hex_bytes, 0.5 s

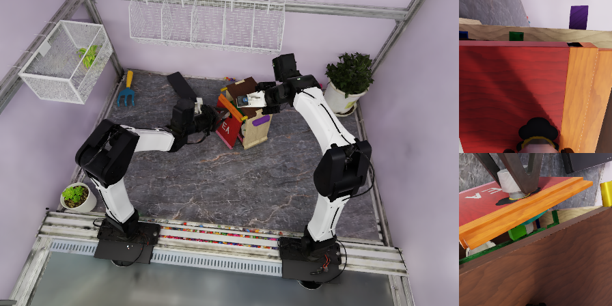R 102 664 587, -47 77 43, -17 -56 81, 0. L -3 730 586, 78 27 57, 21 -96 16, 28. Camera 888, 2 87 50, 100 -2 0

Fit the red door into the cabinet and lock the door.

800800800800800800FFF7DB800865800800800FFF
